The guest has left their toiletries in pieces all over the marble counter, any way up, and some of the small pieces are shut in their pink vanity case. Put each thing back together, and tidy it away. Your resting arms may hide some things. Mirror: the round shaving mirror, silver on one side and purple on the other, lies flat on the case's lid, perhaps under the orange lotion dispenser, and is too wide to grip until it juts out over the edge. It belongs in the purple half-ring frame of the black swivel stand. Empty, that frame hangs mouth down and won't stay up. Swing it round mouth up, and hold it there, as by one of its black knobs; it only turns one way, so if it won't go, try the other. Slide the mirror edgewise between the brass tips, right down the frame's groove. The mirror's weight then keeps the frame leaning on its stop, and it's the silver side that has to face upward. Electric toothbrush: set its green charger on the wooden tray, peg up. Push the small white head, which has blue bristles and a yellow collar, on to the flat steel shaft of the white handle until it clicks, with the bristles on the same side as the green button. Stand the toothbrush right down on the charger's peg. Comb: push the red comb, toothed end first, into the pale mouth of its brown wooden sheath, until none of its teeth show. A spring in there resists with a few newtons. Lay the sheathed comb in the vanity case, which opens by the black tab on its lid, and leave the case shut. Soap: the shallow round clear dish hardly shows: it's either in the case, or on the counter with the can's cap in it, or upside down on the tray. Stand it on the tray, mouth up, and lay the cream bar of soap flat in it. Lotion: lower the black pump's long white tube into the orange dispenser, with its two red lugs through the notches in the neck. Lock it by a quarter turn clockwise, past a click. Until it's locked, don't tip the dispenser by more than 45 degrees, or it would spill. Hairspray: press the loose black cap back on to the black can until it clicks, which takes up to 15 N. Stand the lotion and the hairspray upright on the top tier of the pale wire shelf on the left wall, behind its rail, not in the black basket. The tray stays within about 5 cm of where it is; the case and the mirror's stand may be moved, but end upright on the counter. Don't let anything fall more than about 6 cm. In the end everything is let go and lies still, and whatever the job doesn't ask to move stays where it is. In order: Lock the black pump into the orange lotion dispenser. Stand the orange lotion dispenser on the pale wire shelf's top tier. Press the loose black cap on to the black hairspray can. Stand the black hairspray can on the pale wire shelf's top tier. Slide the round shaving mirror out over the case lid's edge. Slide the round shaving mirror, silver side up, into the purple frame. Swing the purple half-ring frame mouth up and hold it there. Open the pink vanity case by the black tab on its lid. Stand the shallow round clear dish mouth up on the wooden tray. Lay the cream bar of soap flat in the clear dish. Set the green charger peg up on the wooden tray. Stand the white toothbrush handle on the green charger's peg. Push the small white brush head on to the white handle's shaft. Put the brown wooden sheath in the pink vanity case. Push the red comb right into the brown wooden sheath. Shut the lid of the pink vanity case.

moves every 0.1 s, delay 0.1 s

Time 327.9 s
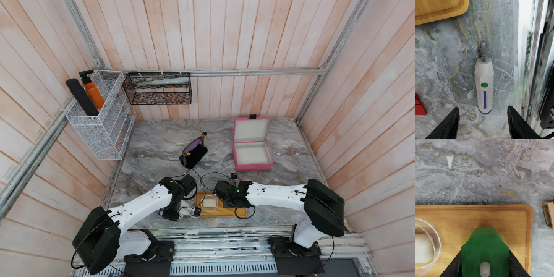C551 R528713328501595532600500499046 L459709313484599504481501402055

R502504498
R503503498
R503503498
R504504497
R504504497
R504504497
R504503497
R504503498
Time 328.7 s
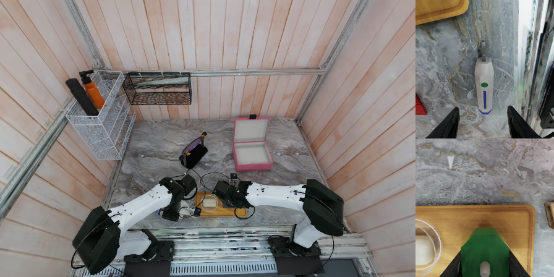C551 R527713328500595533600500499046 L459709313484599504481501402055

R503502498
R502501499
R502501499
R502501499
R502501499
R502501499
R502501500
R502501500
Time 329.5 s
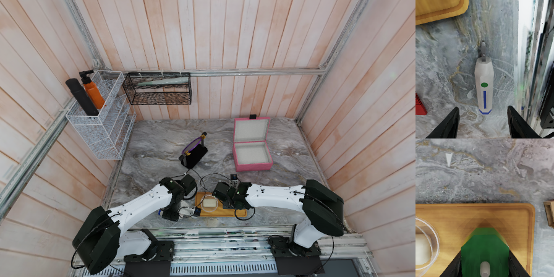C551 R528714327501594533600499499046 L459709313484599504481501402055

hold
hold
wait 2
R500503500 L497511500
R500506500 L495520500
R500507500 L495524501
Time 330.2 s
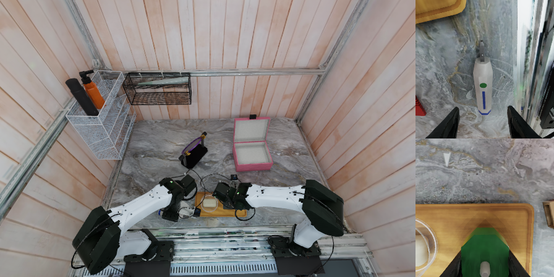C551 R528715327501594534600499499046 L458711312483598503481500402055

R499508500 L499522506
R499508500 L502519509502500498500
R499508500 L503517509502500498500
R499507500 L503514508502499498500
R499505500 L503510507502499498500
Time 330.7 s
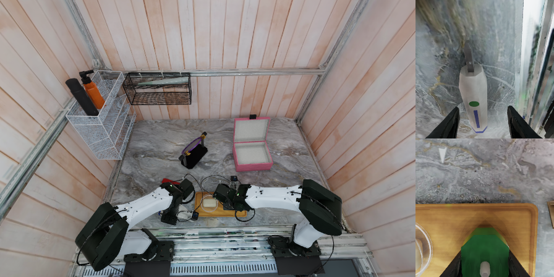C551 R528717327501594534600499499046 L456718311482598502481498402055

R498506500 L503509507502499498500
R499507500 L502510506
R499509500 L501511505
R500507500 L501509505
R499505500 L502506505
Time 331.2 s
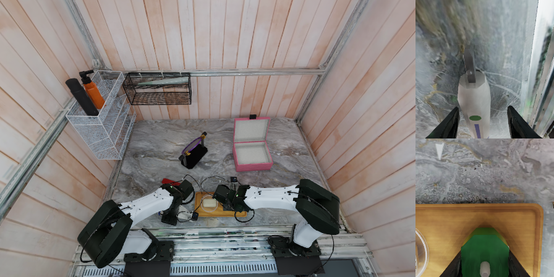C551 R528719327501594534600499499046 L456721311482598502481499402055

R499503500 L503504505
R500502500 L502503504
R500501500 L502503504
L501503503
L501503503
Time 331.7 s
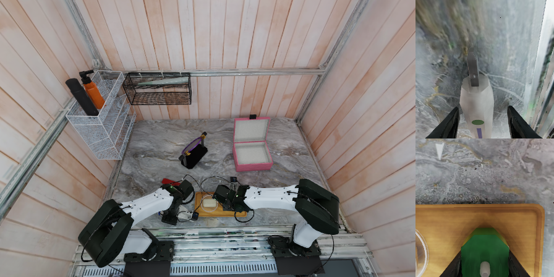C551 R528719327501594534600499499046 L456722312483598503481500402055

L501502503
L501502503
L501502503
L501502503
L501502503
L501502503
L501502502
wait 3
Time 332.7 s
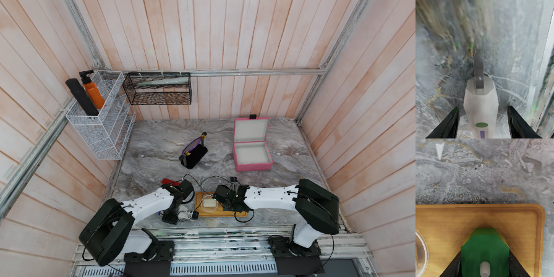C551 R528719327501594534600499499046 L456722313483599503482500402055

hold
R499499500 L500500500500500500460
R499498500 L500500500500500500460
R499498499500500500522 L500500500500500500465
R499498499500500500522 L500500500500500500476
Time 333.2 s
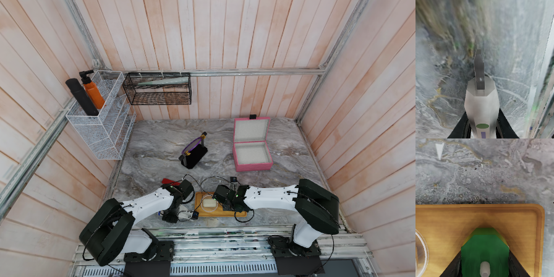C551 R528719327501594534600499499046 L456723313483599504482500402026

R500498500500500500520 L500500500500500500476
R499497500 L500500500500500500476
R499497499
R499497499
R499483494
R499469489
R499469489
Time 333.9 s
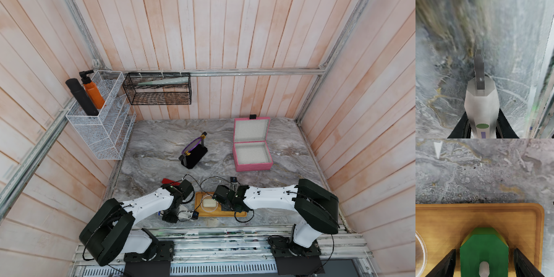C551 R528719326502594534600498499066 L456723313483599504482500402026

R509459491501502501500 L501484500
R522455492501504499500 L501469499
R536459497502507497500 L503460500501500499490
R544466503503508496500 L505457501502500498490
R550474506503510495500 L504461498501499498490
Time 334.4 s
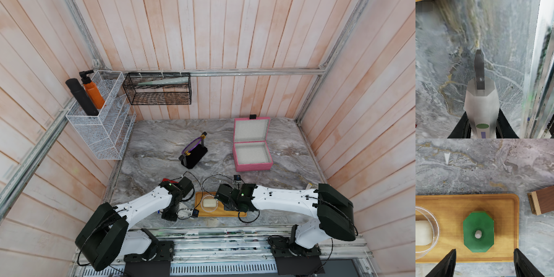C551 R532707324502594534600499497066 L457716314484599505482502402026

R544484505502508494500 L501472495
R545488504502507494500 L507479496501496496490
R547490505503507494500 L513484498504493493490
R552489507504509494500 L520484500506490489490
R542489505504506495500 L519485502506491489490
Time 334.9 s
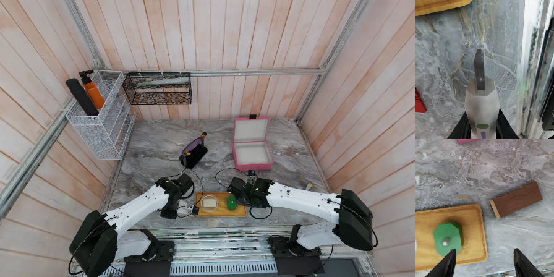C551 R547702327510593536599495485066 L458709313486599506484504401026

R541491505505506495493 L522485504507490488490
R544493505506506495493 L525485507508490486490
R551494507507508495495 L529484509510489484490
R540493506506506496500 L526485509509490486490
R538495507506505496493 L527485509509490486490
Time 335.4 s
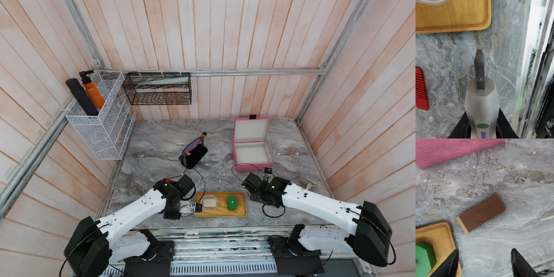C551 R563700330518590540596494472060 L463706313495599512495512401026

R540498508507505495493 L528485508509489485490
R547499509508507495500 L530484509510488483490
R536497508508505497500 L526485509509490485490
R533497510509504497500 L525485508509489485490
R535500511509505497500 L526486508509489485490
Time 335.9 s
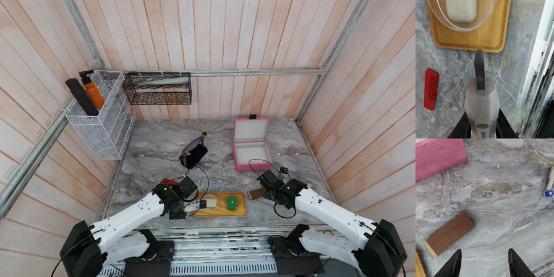C551 R578701333526587543592492461053 L470704315504598521506520402026

R542502512510507497500 L528485508510488484490
R532499511509505497500 L523487508509490486490
R530499513510503497494 L523487509509489485490
R532501514510504497494 L524486510510488485490
R540504514511506498500 L528484511511488483490
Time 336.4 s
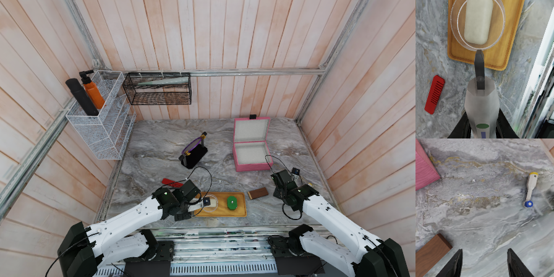C551 R593704335534583545587492451050 L476702315513595528518525405026

R529501514510503499500 L525484511510489485490
R525500516510502499500 L524483512510489484490
R526501519511502500500 L525482512511488483490
R533505518512504500500 L528481512512487482490
R525502517510502500500 L525481511510489484490
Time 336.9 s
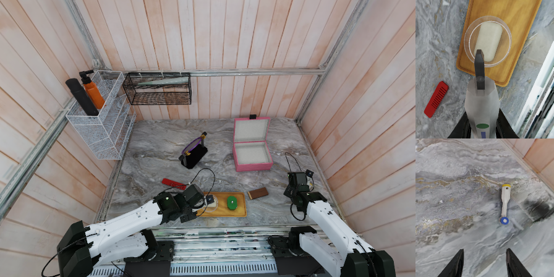C551 R609708336543578545578492438048 L482701316520591537530530410026

R522500519511501499500 L530478513512487481490
R524498522512501499500 L534476514514484478490
R526500519511502499500 L540475514516482475490
R524499518511502499500 L541473516516480473490
R515494519511499499500 L541471519517478472490
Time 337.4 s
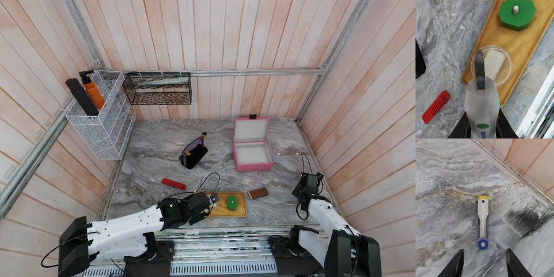C551 R621713337548577542571493430048 L491699317527582550545535418026

R510492518511498499500 L541469519517478471490
R505490515510498499500 L541467519517477470490
R502491513508497499500 L541466518517477469490
R500491511507497500500 L540464518517477468490
R499492509506497500500 L541461517518478467490
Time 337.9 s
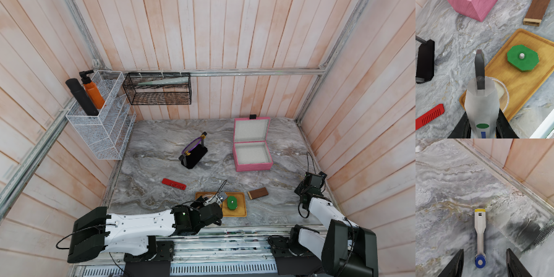C551 R624714340549574545571496429048 L503697320530567568567536435026

R499492508506498500500 L541458517518478466490
R499492508506498500500 L542454516518478465490
R499492508506498500500 L543451515519478464490
R499492508506498500500 L542450514519478463490
R499492508506498500500 L540452513518478464490
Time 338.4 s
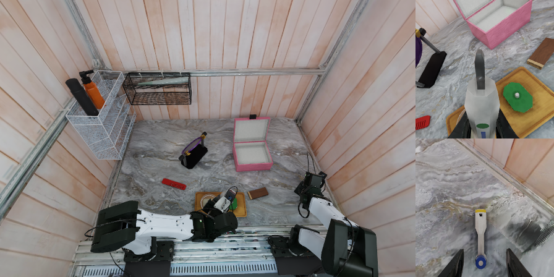C551 R624714340549574545571496429048 L516694324528546584585530456026

R499492508506498500500 L537453512518479464490
R500493507505498500500 L530466510515482468490
R500494505504499499500 L521479507512485472490
R500497503 L514485504509489477490
R500498502 L510487502507492481490
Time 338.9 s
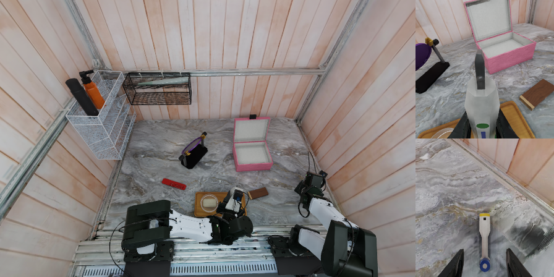C551 R624712342548573549572499430048 L527691327520526594596515475026

R500498501 L508487500505495483490
R501498501 L506489499504496486490
R501498501 L505493499503497489490
R501498501 L503496498502497491490
L502498498502497491490
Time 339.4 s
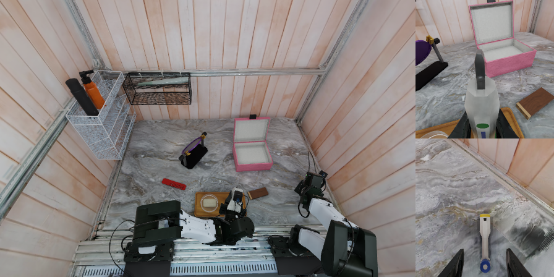C551 R624712342549572549572499430048 L529693328519522596597508479026

L502498498502497492490
L502498498502498492490
L502495498502498492490
L502492498502498492490
L503490498502498492490
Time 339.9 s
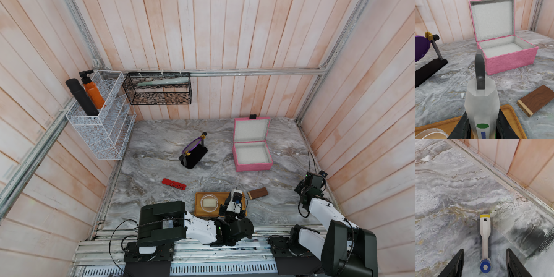C551 R624712342549572549572499430048 L528696328519522596598508479026

L503489498502498492490
L503490498502498492490
L503490498502498493490
L503490498502498493490
L502490498502498493490
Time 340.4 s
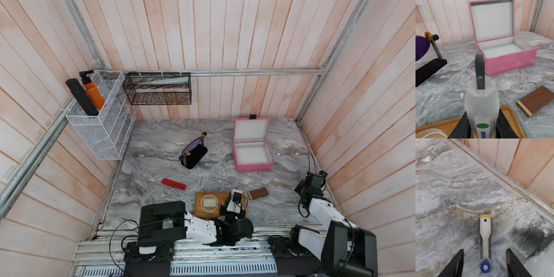C551 R624712342549572550572499430048 L529695328519521596598507479026

L502490498502498493490
L502490498502498493490
L502490498502498493490
L502490498502498493490
L502491498502498494490
L502493499501498495490
L501495500501499497490
L501497500
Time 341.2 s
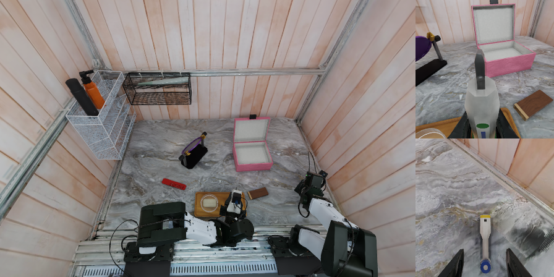C551 R624712342549572550572499430048 L529694328518519596598503481026

L502497500
L501498500
hold
hold
hold
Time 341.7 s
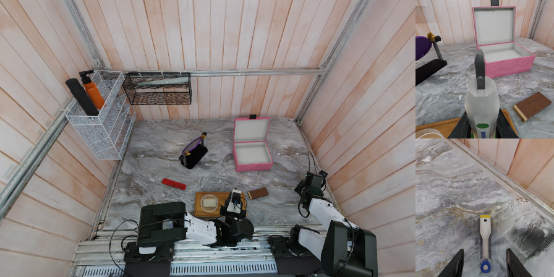C551 R624712342549572550572499430048 L529693328518518597598501481026

hold
R505508505
R510514509
R512519512
R508512510
R505506513503497500500
R505504513503497501500
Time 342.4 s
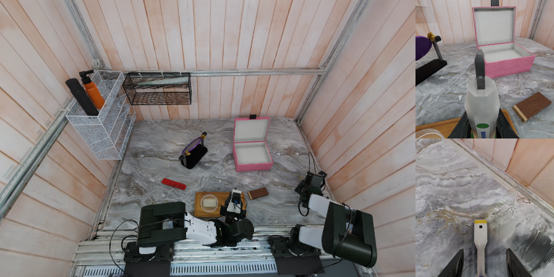C551 R627717344550573547571497429048 L529693328518518597598501481026

R505509511502498501500
R504508510
R503504511502498501500
R503503511502498501500
R504504511
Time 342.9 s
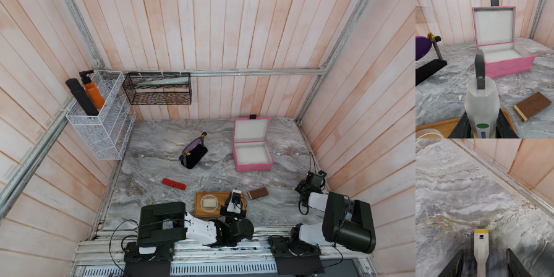C551 R629720346550572548571498430048 L529693328518518597598501481026

R504505511
R504502511502498501500
R502501509
R500501507
R499501506
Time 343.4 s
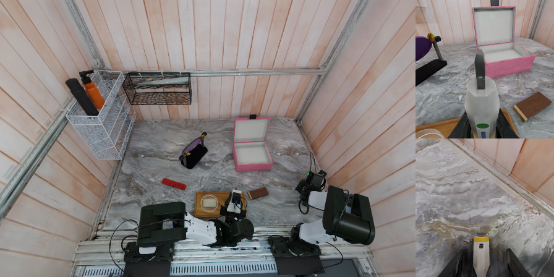C551 R631722348550572549571498430048 L529693328518518597598501481026

R499501506
R499501506
R499501505
R499501505
R499501506
R499501505
R499501505
R499501506
R499501505
R499501505
R499501505
R499501505
R499501505
R499501505
R500501503
hold
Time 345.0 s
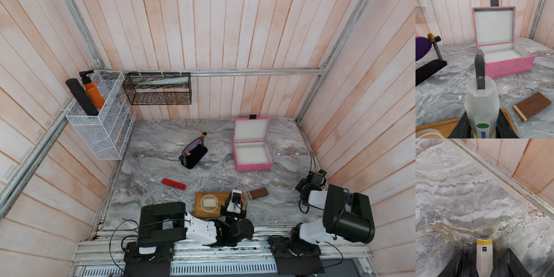C551 R631722349548572550572499431048 L529693328518518597598501481026

hold
hold
hold
R500501500500500500460
R499501500500500500460
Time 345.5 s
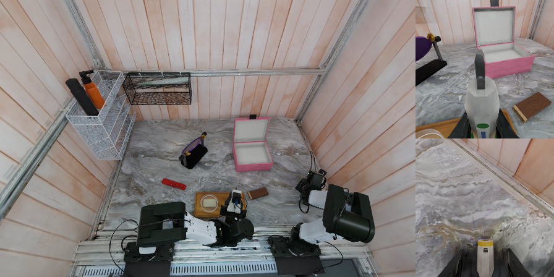C551 R631722349548572550573499431039 L529693328518518597598501481026

R499501499500500500472
R499501499500501500485
R500501499500501500485
R500501499500501500485
R500485498
R500469498
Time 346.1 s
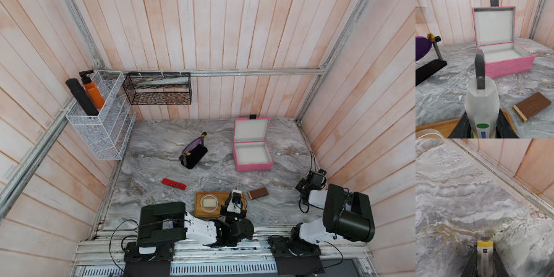C551 R631722349548572550573500431016 L529693328518518597598501481026

R495462497497496497490
R490465494494491494490
R482486486487486491490
R477500481483483489490
R477502482483481487490
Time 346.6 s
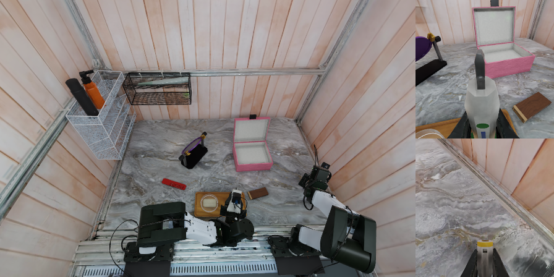C551 R629708350548568555578495438016 L529693328518518597598501481026

R479503481483481485490
R481503481483481484490
R481503481484481483490
R482502481484481483490
R482502481484481483490
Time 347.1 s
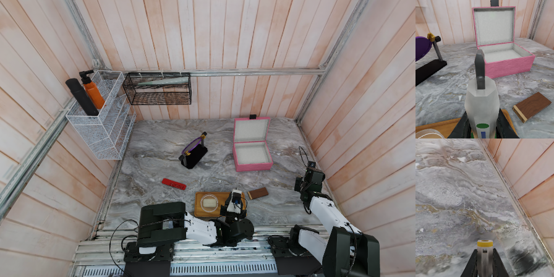C551 R620705348545568558589473463016 L529693328518518597598501481026

R483503482484481483490
R483504481484481482490
R484505480483482482490
R484505481484482482490
R486504481484482482490
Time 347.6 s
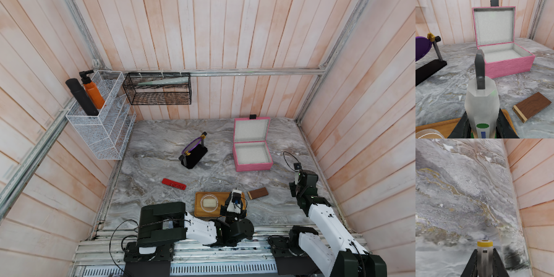C551 R612703345542567561588452492016 L529693328518518597598501481026

R487504481484482482490
R488503481485482481490
R488503482485482481490
R488501483486482481490
R489501484486482481490
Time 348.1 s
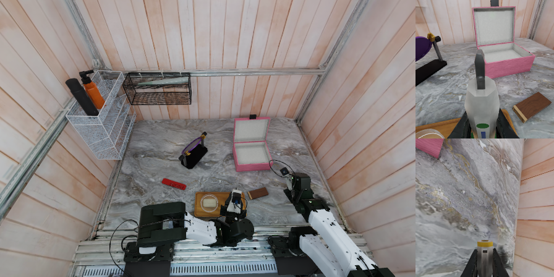C551 R604702341538568563574437522016 L529693328518518597598501481026

R489499485487482481490
R489496486488482481490
R489494487489482481490
R490493487490482480490
R491493487490482480490
